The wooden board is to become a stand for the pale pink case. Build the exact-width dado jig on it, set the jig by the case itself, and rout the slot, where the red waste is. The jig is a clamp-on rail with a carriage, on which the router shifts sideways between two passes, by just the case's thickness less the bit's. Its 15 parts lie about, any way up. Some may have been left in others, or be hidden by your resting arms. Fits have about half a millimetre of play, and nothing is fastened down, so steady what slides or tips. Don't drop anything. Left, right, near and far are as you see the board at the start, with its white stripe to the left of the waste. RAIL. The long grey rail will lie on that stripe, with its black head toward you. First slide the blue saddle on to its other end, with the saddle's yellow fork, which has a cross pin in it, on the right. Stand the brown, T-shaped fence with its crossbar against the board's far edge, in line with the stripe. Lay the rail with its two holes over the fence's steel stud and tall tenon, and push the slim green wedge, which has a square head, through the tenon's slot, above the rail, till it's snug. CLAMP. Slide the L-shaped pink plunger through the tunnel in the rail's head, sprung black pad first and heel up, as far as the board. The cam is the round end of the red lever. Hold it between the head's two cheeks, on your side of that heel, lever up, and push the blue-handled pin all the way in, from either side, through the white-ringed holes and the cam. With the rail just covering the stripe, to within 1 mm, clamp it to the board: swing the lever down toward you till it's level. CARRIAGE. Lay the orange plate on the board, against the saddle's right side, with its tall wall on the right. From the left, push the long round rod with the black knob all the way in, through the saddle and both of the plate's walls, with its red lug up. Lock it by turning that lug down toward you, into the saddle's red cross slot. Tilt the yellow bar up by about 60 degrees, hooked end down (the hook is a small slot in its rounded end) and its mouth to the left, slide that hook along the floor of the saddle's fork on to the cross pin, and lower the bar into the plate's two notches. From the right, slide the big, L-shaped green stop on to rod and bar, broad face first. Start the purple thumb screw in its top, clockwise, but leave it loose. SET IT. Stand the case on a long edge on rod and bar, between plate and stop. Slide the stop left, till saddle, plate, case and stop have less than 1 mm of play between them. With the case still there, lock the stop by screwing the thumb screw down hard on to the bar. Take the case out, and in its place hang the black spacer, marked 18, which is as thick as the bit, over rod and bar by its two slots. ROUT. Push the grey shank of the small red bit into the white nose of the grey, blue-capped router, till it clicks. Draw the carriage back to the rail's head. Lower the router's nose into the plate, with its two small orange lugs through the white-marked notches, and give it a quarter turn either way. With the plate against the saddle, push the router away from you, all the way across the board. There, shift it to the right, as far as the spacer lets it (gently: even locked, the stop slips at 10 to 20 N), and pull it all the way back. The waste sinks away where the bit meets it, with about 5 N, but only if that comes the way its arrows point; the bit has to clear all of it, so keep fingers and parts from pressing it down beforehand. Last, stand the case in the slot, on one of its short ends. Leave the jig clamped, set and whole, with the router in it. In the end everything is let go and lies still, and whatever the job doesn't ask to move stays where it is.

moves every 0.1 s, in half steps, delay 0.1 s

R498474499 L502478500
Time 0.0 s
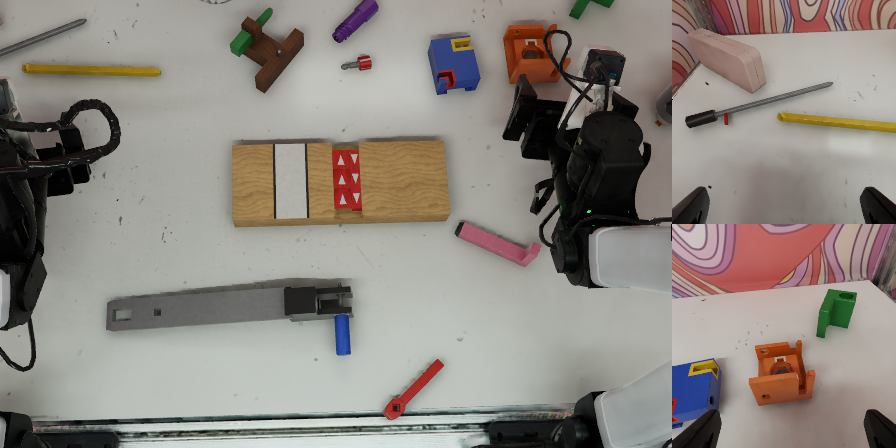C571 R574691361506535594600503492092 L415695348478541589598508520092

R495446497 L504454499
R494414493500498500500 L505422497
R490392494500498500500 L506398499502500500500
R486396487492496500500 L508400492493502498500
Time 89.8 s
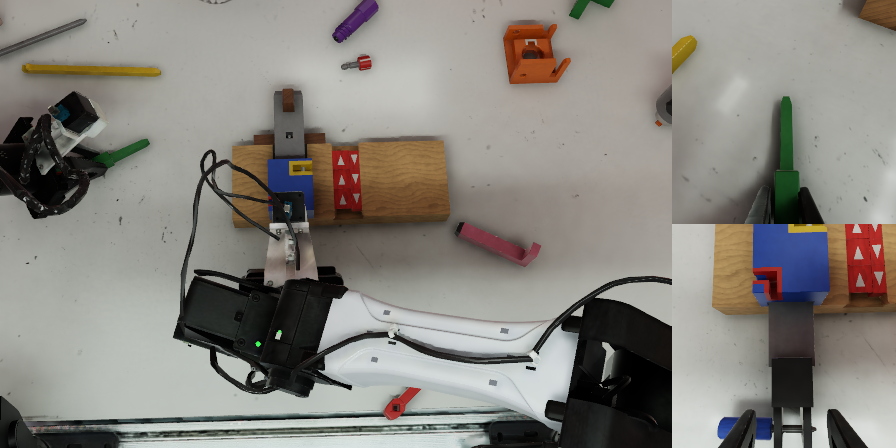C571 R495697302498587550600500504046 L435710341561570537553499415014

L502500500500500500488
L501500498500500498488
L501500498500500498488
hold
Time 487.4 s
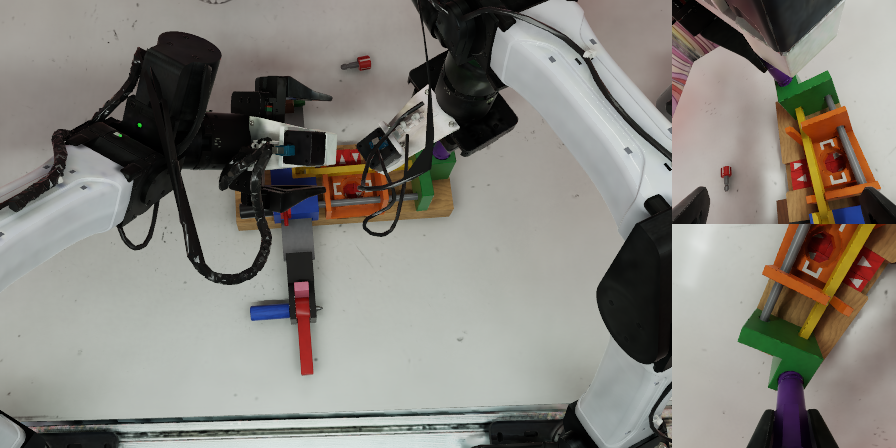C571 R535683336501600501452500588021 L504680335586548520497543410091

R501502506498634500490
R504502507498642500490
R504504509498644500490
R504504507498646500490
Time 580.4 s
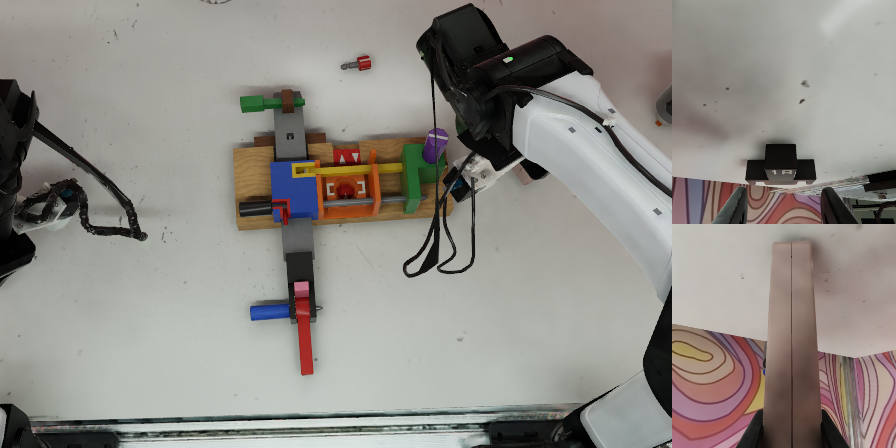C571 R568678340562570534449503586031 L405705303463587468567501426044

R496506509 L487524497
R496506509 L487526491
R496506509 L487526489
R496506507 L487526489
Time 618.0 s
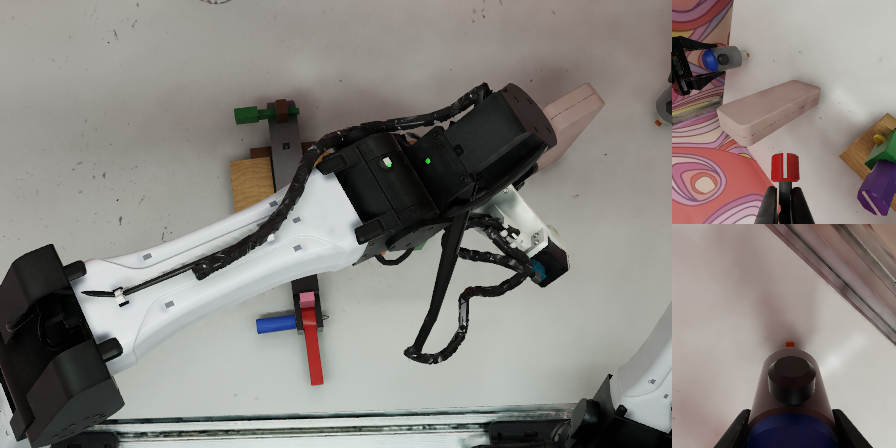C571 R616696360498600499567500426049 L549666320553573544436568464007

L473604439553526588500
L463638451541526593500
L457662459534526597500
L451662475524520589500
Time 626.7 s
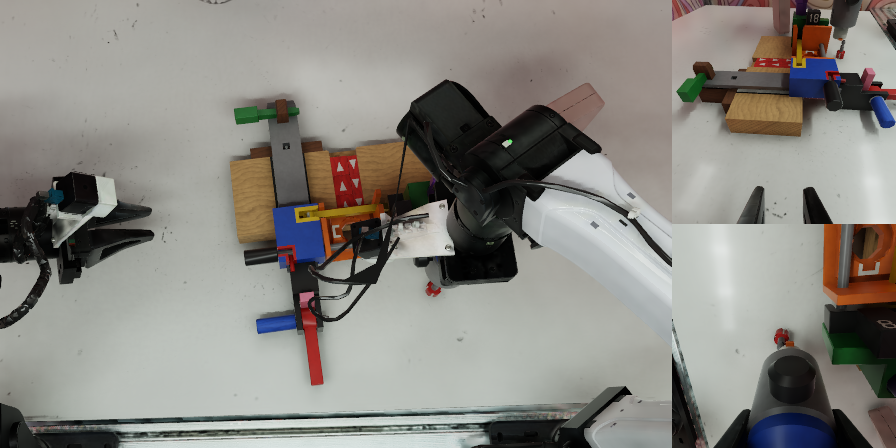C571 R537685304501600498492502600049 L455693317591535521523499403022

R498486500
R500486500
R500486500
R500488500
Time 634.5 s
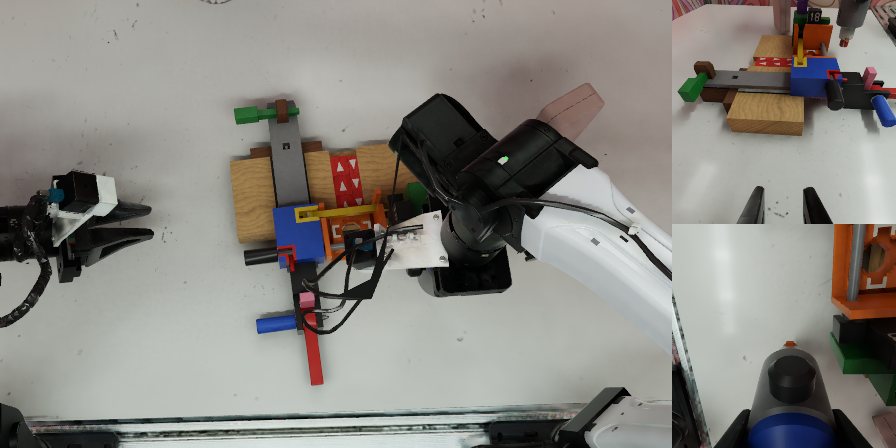C571 R535684301500600499491501600049 L455694317591535521523499403022

R495446503
R493444504
R489440507
R487440507
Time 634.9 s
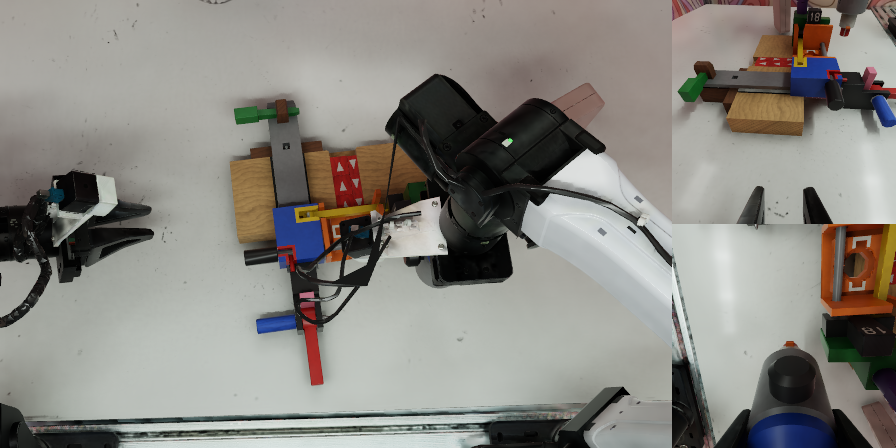C571 R533678303499600499491501600049 L455694317591535521523499403022

R483440508
R482442509498498500490
R467444518
R453444528500496500490
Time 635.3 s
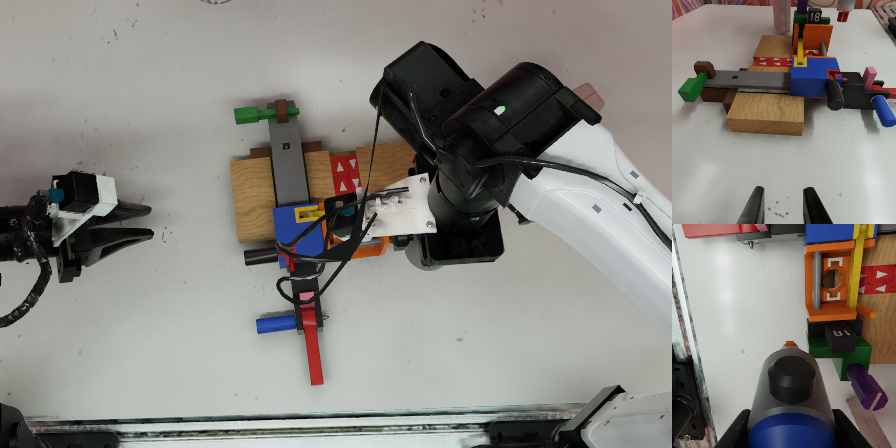C571 R529671306499600499491500600049 L455694317591535521523499403022

R455454526
R454468524
R458480521500498498490
R456496521
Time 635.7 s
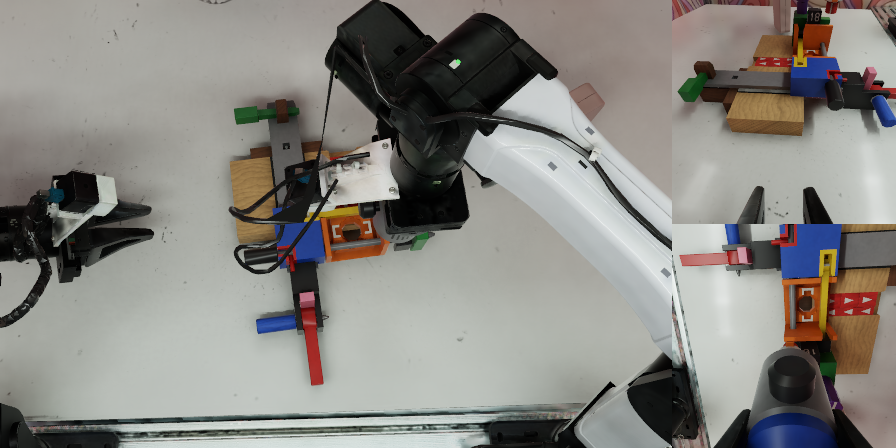C571 R520666312499600500489500599049 L455694317591535521523499403022

R458510521
R471516515
R475512516
R479506515505500505490
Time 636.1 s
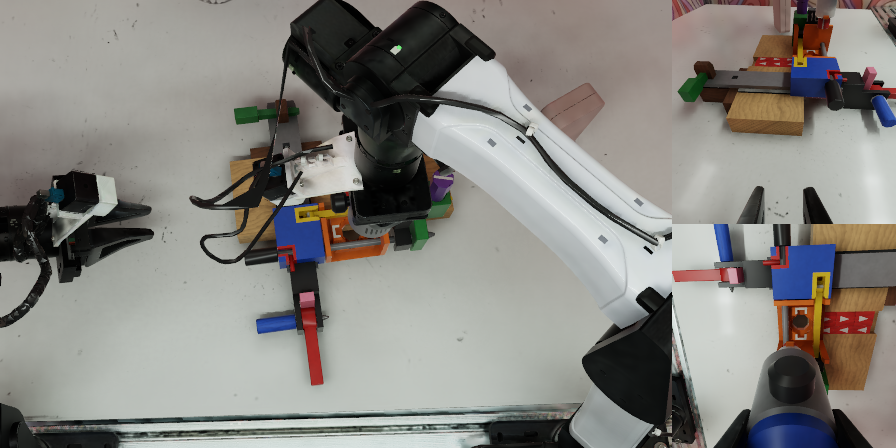C571 R514671314501600497488503599049 L455694317591535521523499403022

R484502512505500505490
R488504509505500505490
R491508506
R493512504
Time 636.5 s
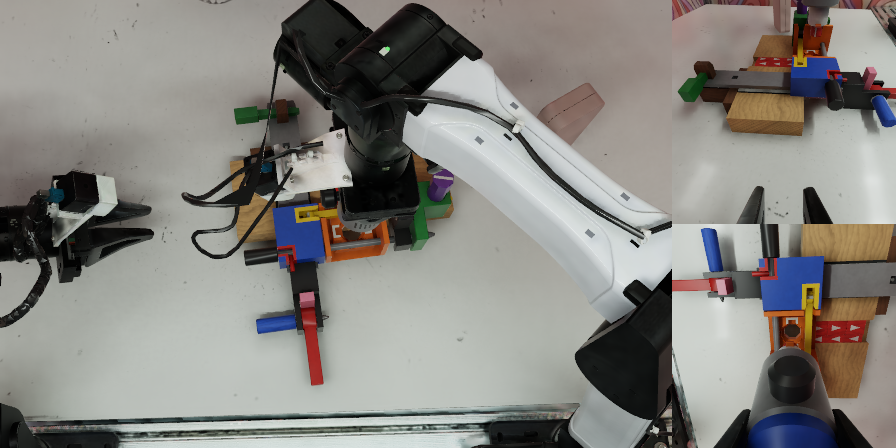C571 R512673316500600499488501599049 L455694317591535521523499403022

R493510504
R493510504
R493510504
R493506504
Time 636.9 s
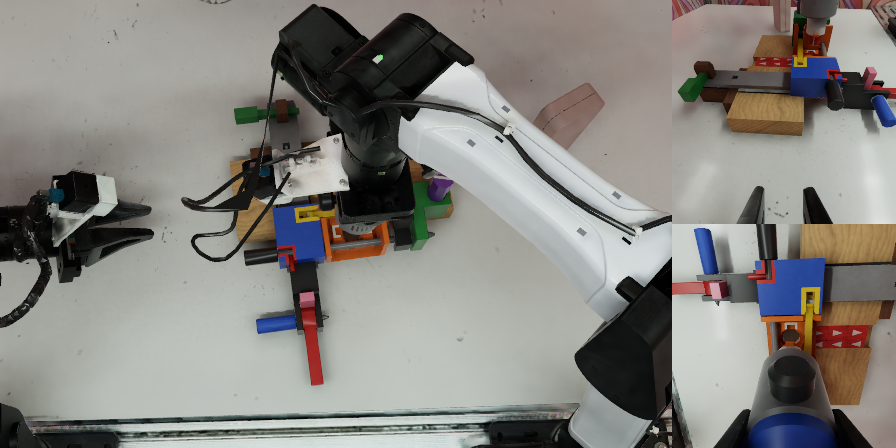C571 R512675316500600499488501599049 L455694317591535521523499403022

R495506503
R495508503
R496510501
R497504503
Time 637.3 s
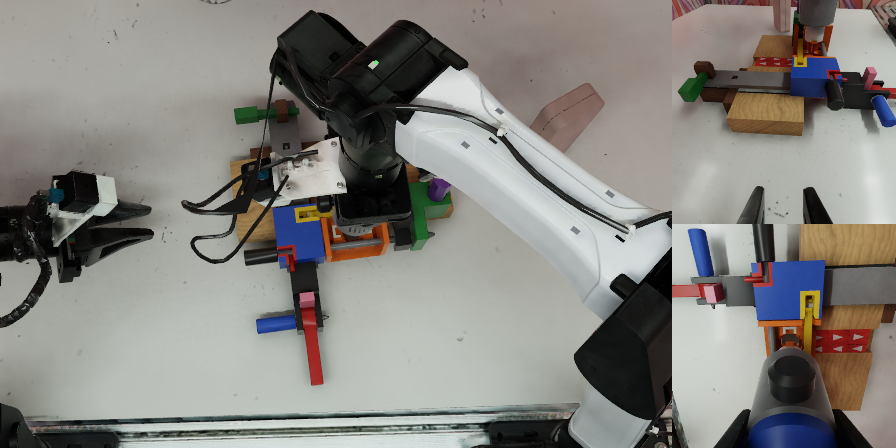C571 R511678316500600499488501599049 L455694317591535521523499403022

R497500503
R497496503
R498496500
R500494500
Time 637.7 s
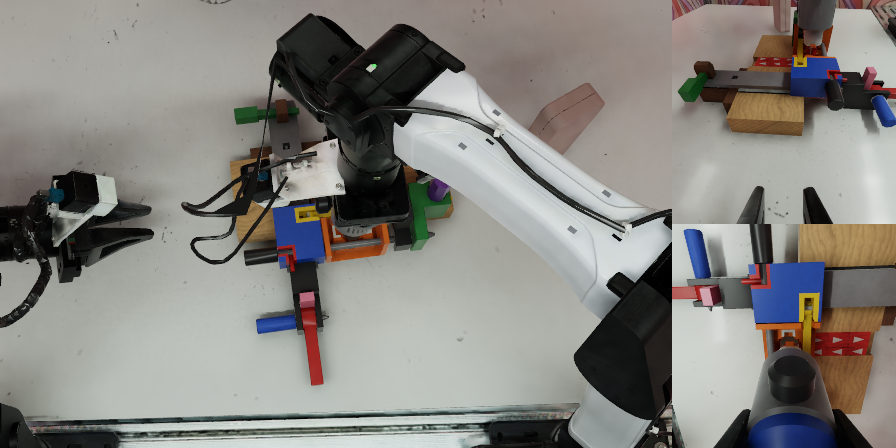C571 R511679317499600500488500599049 L455694317591535521523499403022

R500494500
R500494500
R500494500
R500494500
R500494500
R500494500
R500496500
R500496500
R500498500500498500490
R500502498
R501508498500494500490
R501512498500494500490
R502518500
R502520500
R500516502
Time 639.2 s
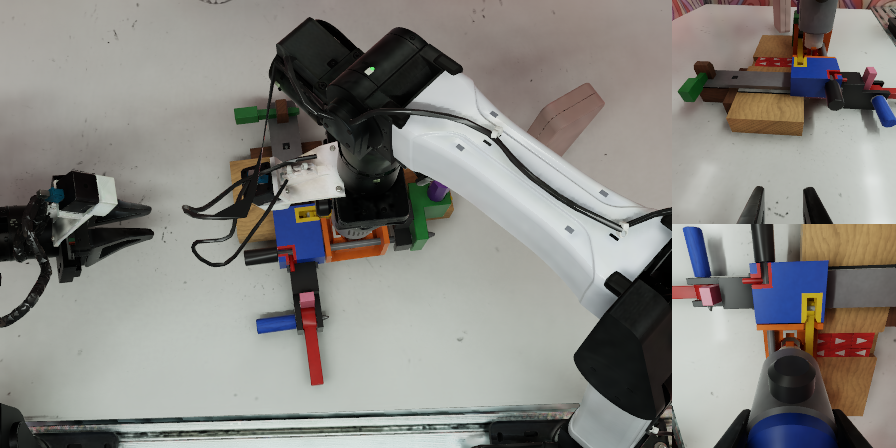C571 R511680316500600499487501599049 L455694317591535521523499403022

R499516502
R499518502
R499516502
R500510502
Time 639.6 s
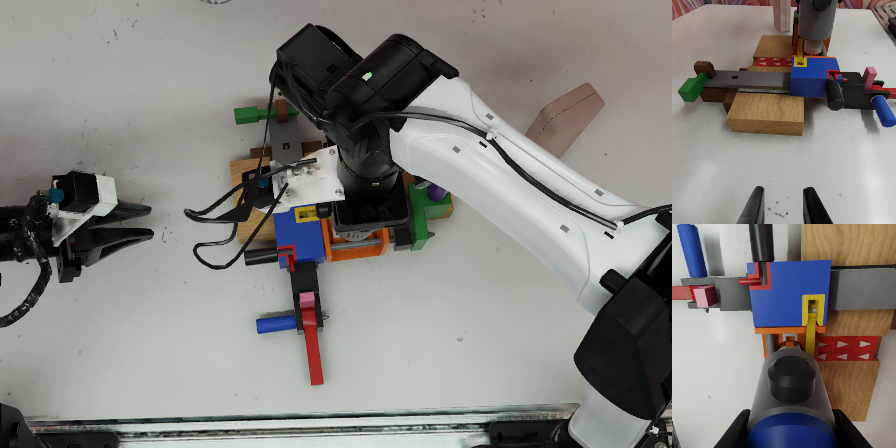C571 R511682316500600499487501599049 L455694317591535521523499403022

R499504502
R500504502
R500504500
R500504500
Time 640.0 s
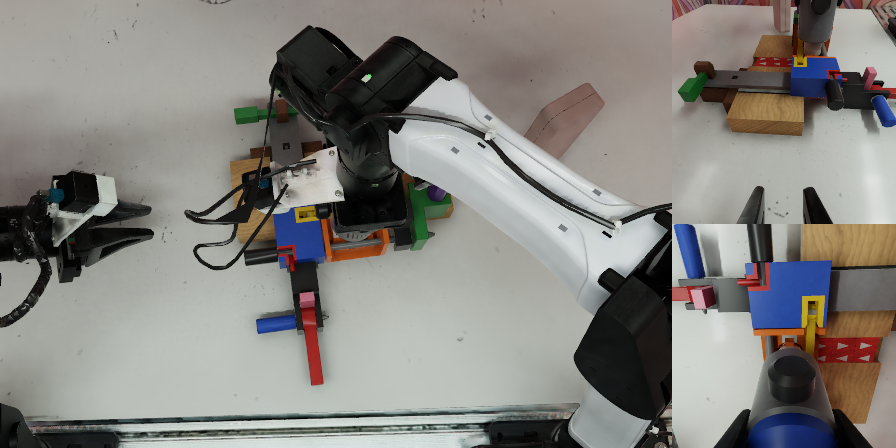C571 R511683317500600499487501599049 L455694317591535521523499403022

hold
hold
hold
hold
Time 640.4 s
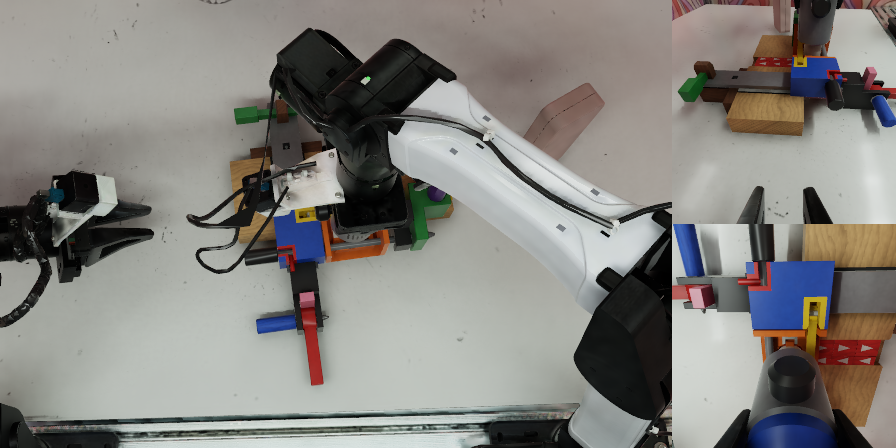C571 R511684317500600499486501599049 L455694317591535521523499403022

hold
R502500500
R502504500
R502508500
R500508502
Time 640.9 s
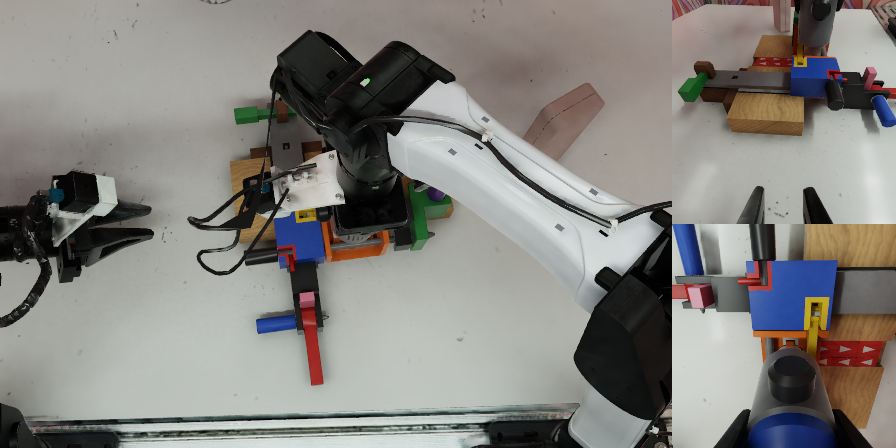C571 R511685316500600499485501599049 L455694317591535521523499403022

R500508502
R500512500
R500510500
hold
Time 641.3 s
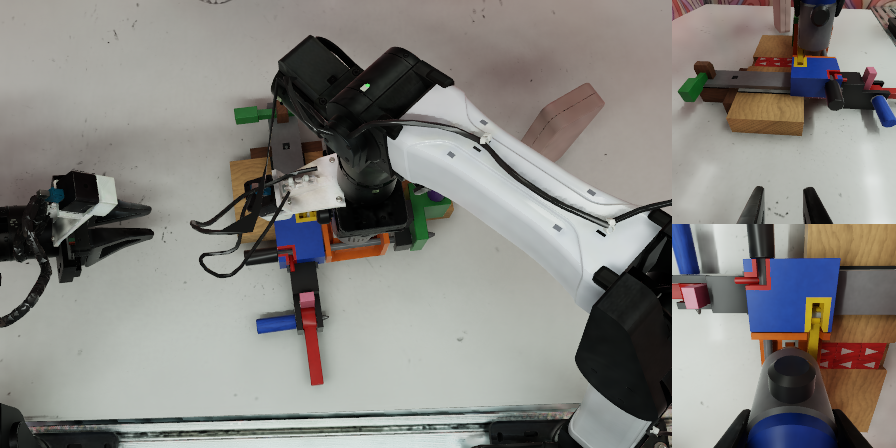C571 R511686316500600500485500599049 L455694317591535521523499403022

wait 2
R500504500500500498490
R500506500
R500506500
R500504500
R500504500498514499490
R500504500498526499490
R500504500498542499490
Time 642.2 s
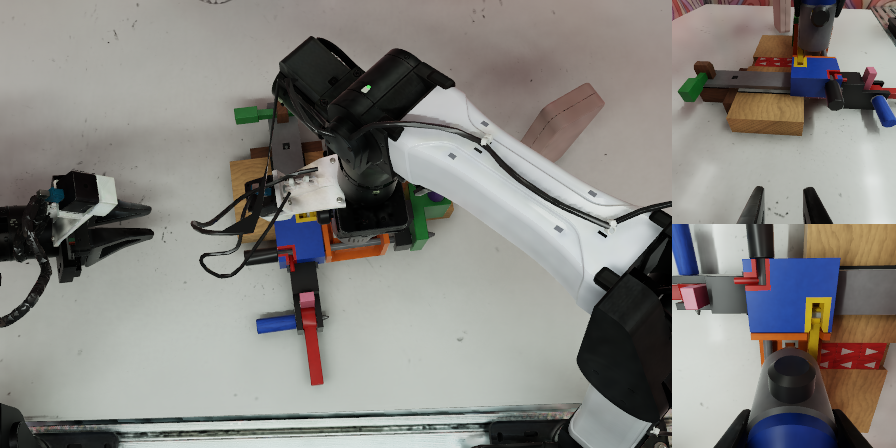C571 R511686316500600500487500599049 L455694317591535521523499403022

R502504500498554499490
R502504500498566499490
R501504498500576498490
R503504497500584498490
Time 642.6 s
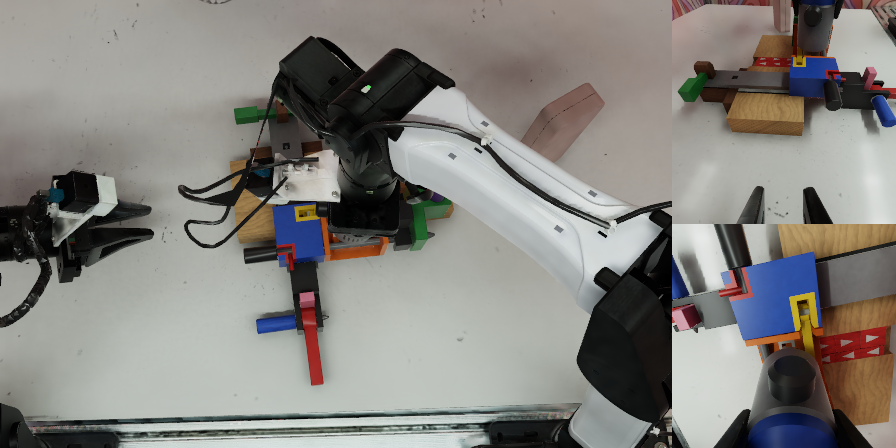C571 R511686317499600500509500600049 L455694317591535521523499403022

R503504497500588498490
R503504497500588498490
R503504497500590498490
R503504497500590498490
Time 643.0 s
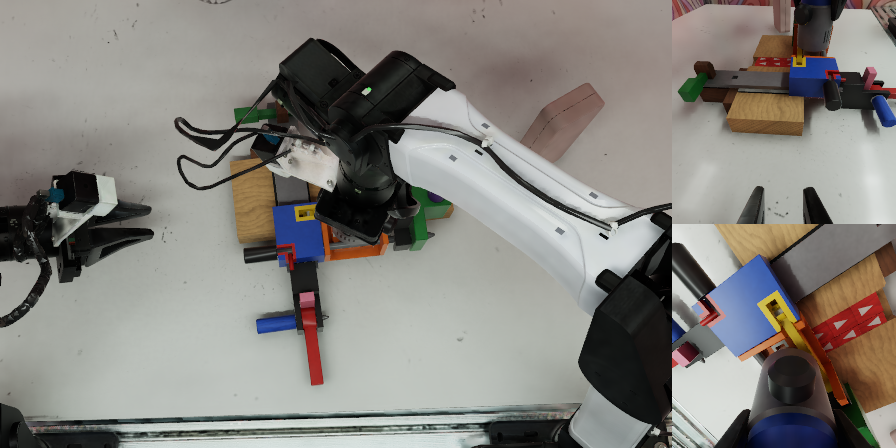C571 R511686317499600500546501589049 L455694317591535521523499403022

R503504497499590496490
R503504497499588496490
R503504497499588496490
R503504497499588496490
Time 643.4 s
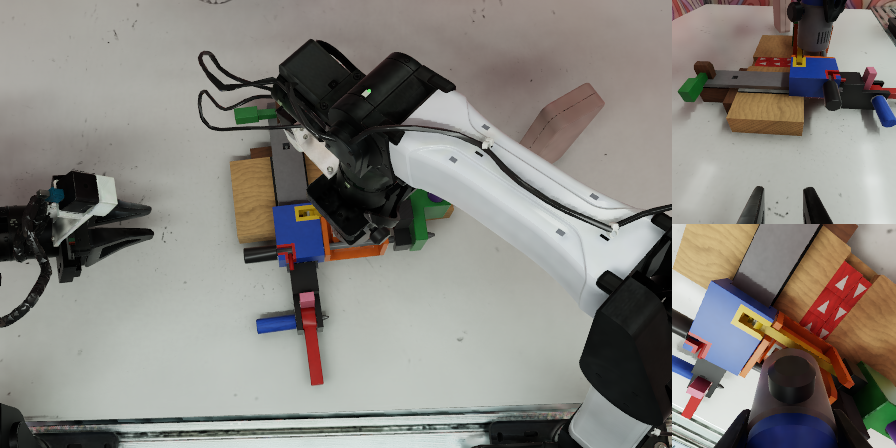C571 R511686317498600500574501567049 L455694317591535521523499403022

R503504497499590496490
R502502500499578496490
R498502499500568498490
R494502499500546500490
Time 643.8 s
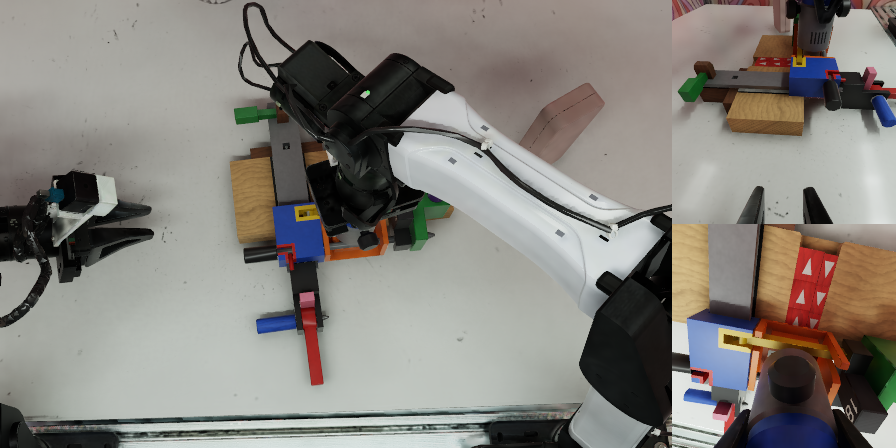C571 R512686317498600500596502529049 L455694317591535521523499403022

R488500501500528502490
R488500501502514501490
R488500501502508500490
R490500500
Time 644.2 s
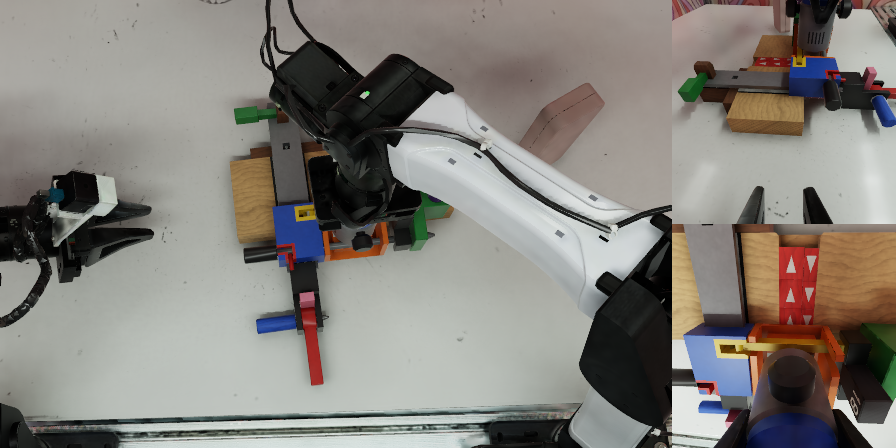C571 R512686317498600500599502516049 L455694317591535521523499403022

R490500500
R490500500
R490500500
R490500502
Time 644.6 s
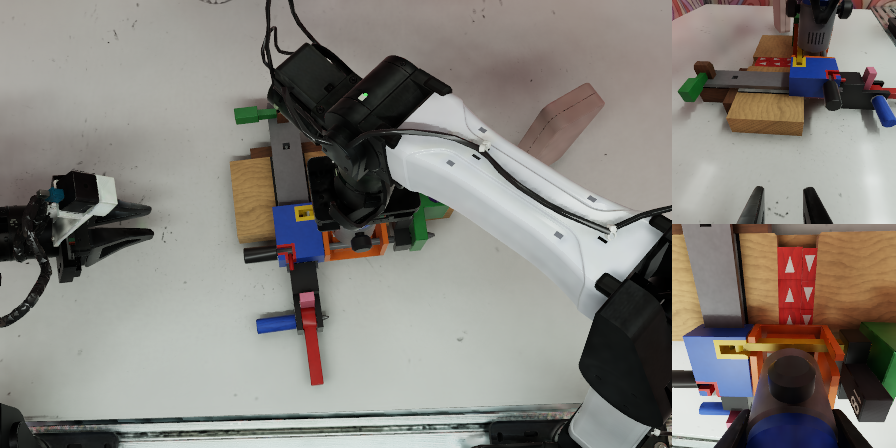C571 R511686317499600501599501515049 L455694317591535521523499403022

R490500502
R490500502
R492500502
R494500501
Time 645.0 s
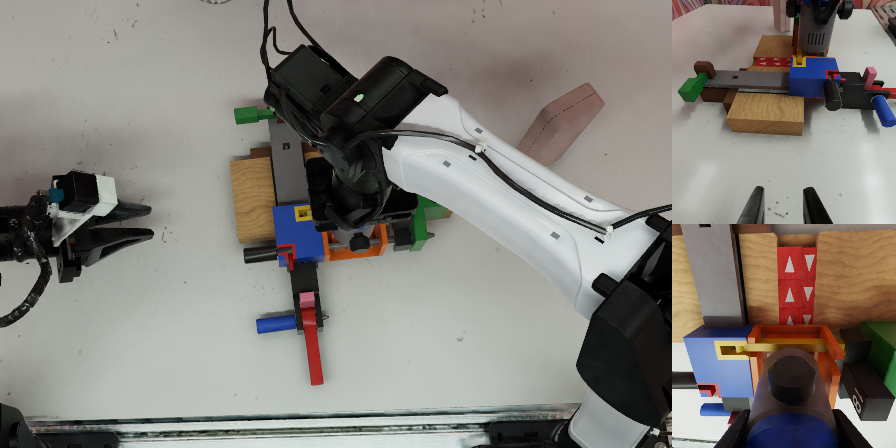C571 R511686317500600501599500514049 L455694317591535521523499403022

R496500501
R496500501
R496500501
R496500501
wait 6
R504498501500502500490
R513498503500502498490
R511498503500502498516
R511498503500502498516
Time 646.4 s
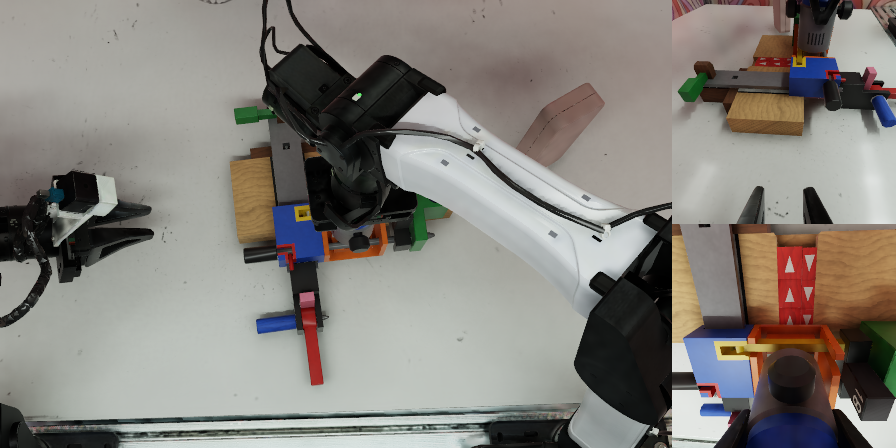C571 R511686317500600501599500514050 L455694317591535521523499403022

R511498503500502498515
R519502503501502494500
R526504504501502489500
R526504504501502489500
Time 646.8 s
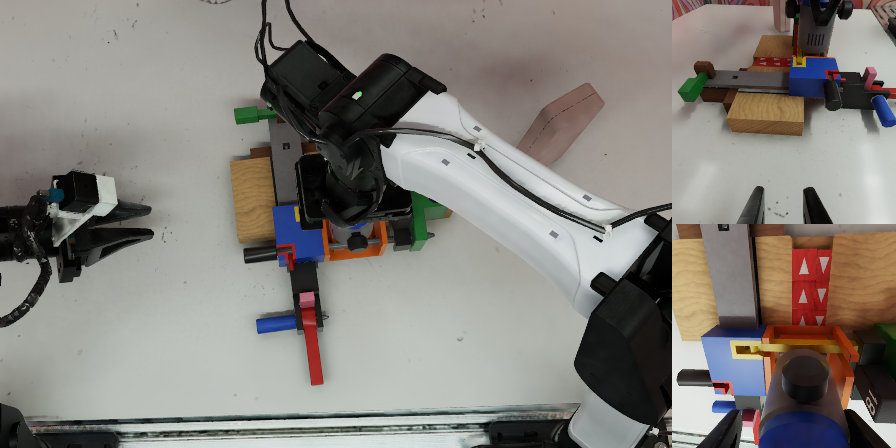C571 R509686317496600500599504514064 L455694317591535521523499403022

R523486501502502491500
R520468499500502492500
R516444496501500494500
R509426496
R504436484498472490500
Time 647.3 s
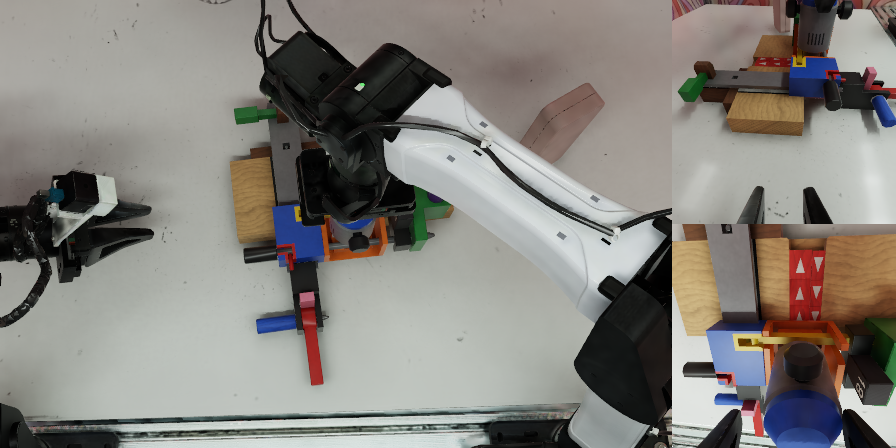C571 R509680317496600500599504514064 L455694317591535521523499403022

R502450473494446485500
R500474465491422480500
R496494460490408476500
R497502462490402476460
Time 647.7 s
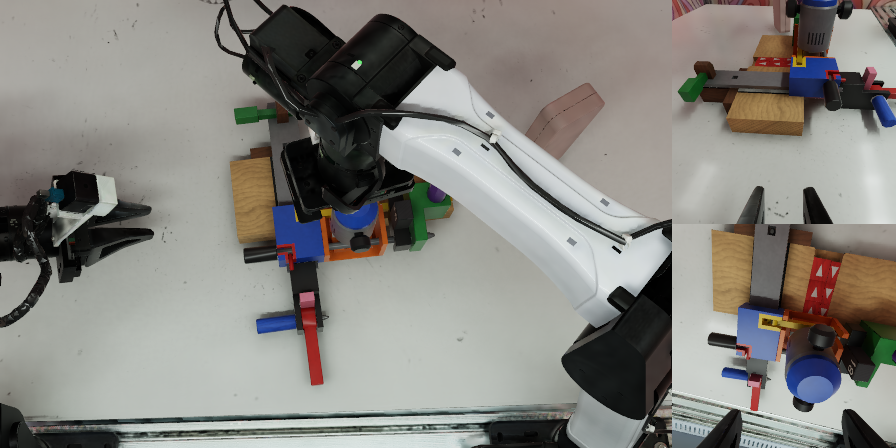C571 R506671315497600500593502536064 L455694317591535521523499403022

R496502466490400478460
R495504470491400480460
R495506470491398480475
R495512470493398479486
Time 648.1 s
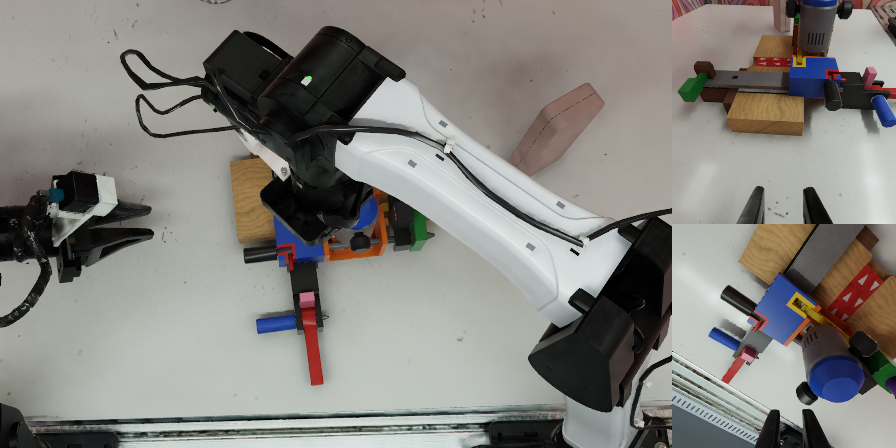C571 R502672310506600497566498575007 L455694317591535521523499403022

R495516472493398479500
R495524472491398480500
R493530473490398478500
R491556473491414482500
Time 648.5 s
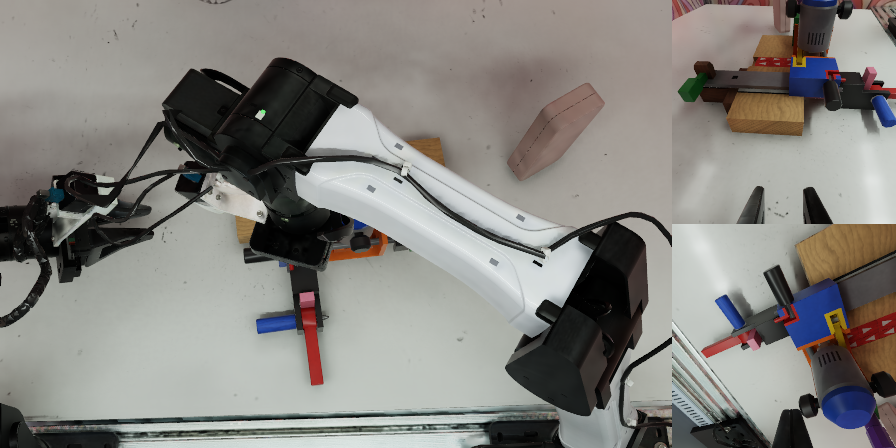C571 R498674306512599500523497597000 L455694317591535521523499403022

R489580472494430483500
R497608480495456487500
R498618492499474494500
R497586503501488498500
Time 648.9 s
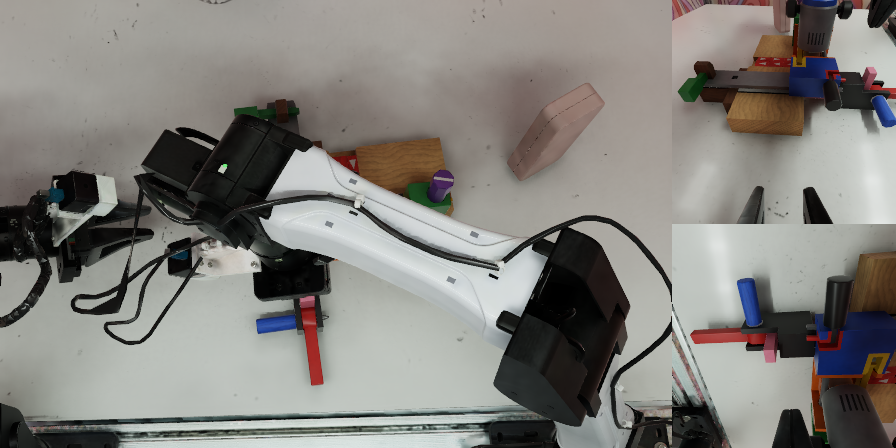C571 R498686300520598500490502600000 L455694317591535521523499403022

R492548508502492501500
R490516509505496503500
R499508502
R506506499
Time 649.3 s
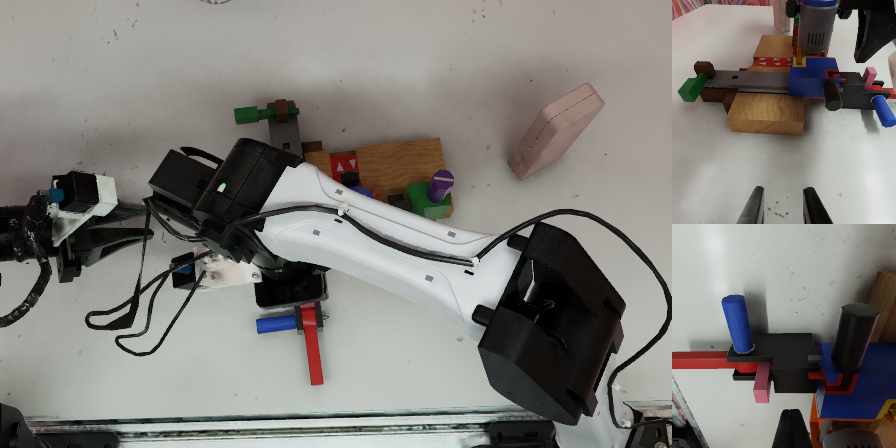C571 R496694301518598502487501599000 L455694317591535521523499403022

R507506496
R509506496
R507506496
R505504497
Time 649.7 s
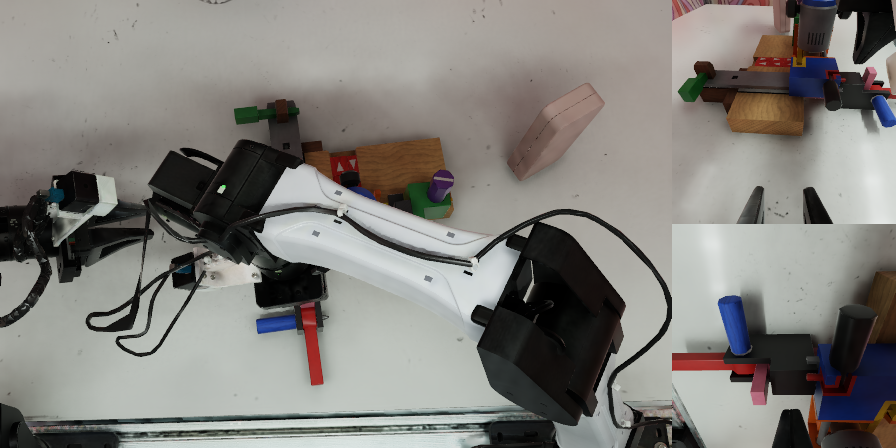C571 R497694301519598503487500599000 L455694317591535521523499403022

R503502497
hold
R503502497
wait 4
R503506503500500500514
R506512507500500500514
R506512507500500500511
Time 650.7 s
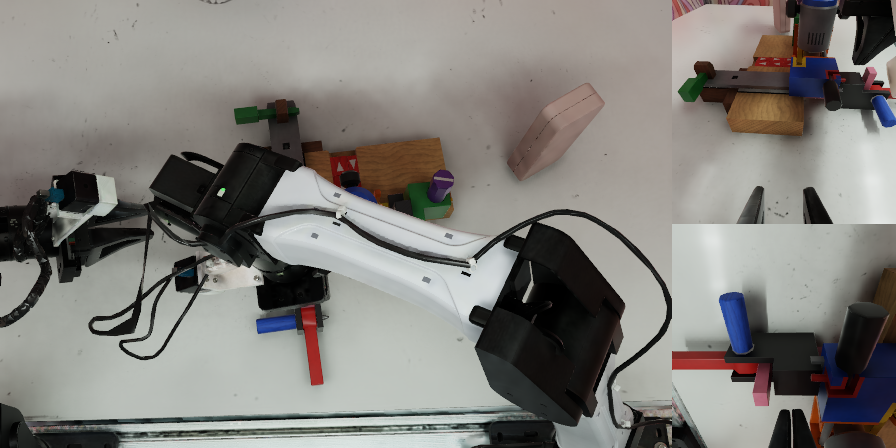C571 R497695301520598502486501599008 L455694317591535521523499403022

R500514510
R497514513
R497518513
R497514513
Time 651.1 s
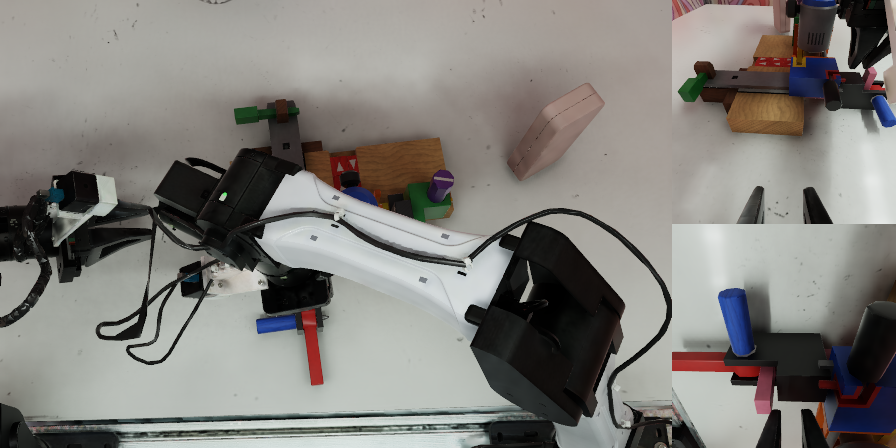C571 R498697300522598502485502599013 L455694317591535521523499403022

R497514513
R495516514
R497516513
R497512513
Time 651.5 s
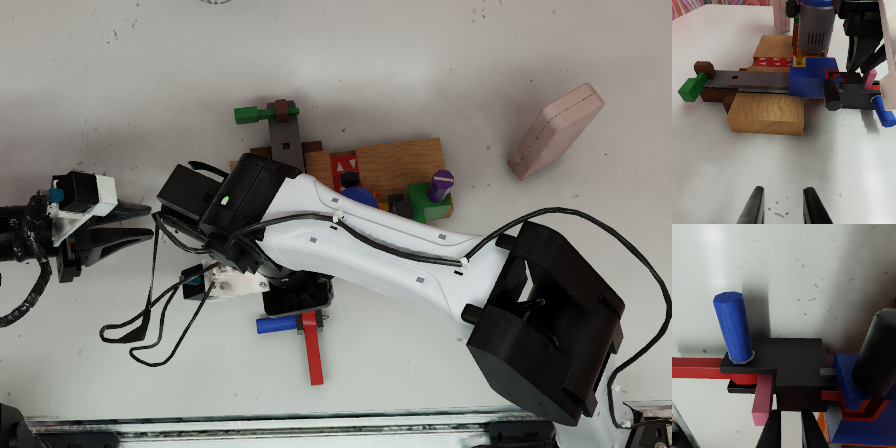C571 R498699300521598502485501599013 L455694317591535521523499403022

R497508513
R497504511
R499504511
R498504509
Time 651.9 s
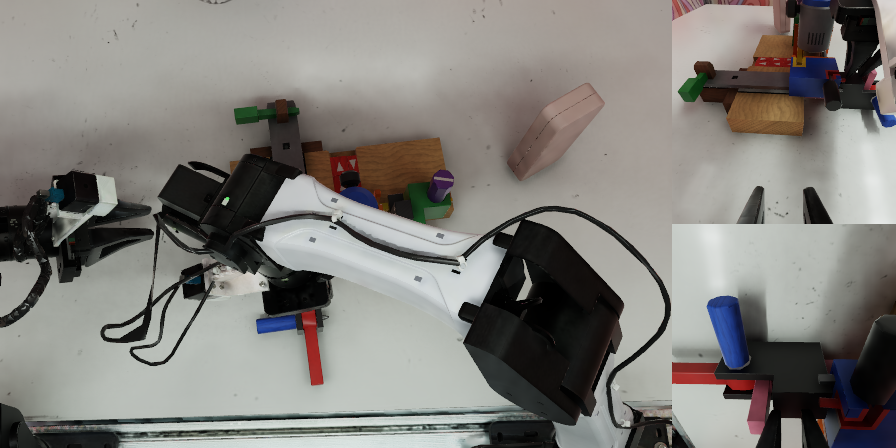C571 R498700301521598502485501599013 L455694317591535521523499403022

R499502506
hold
hold
hold
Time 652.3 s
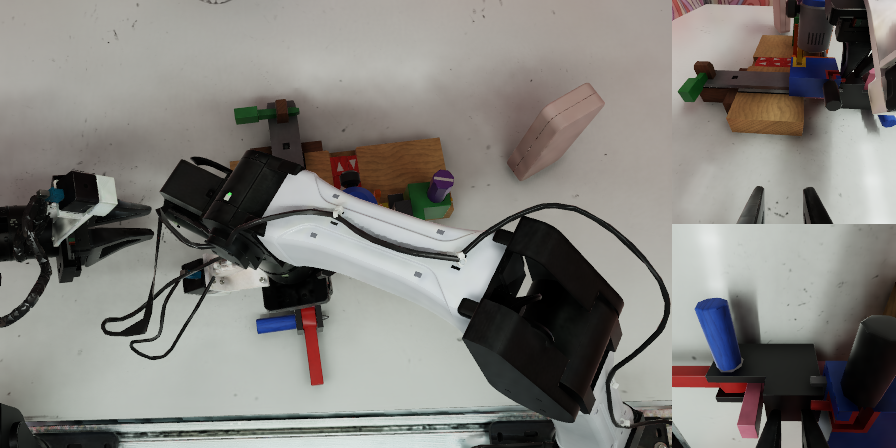C571 R498700302520598502486500599013 L455694317591535521523499403022

hold
R500502500500500500510
R500504500500500500510
R499504502500500500507
R499502504
R498502507500500500506
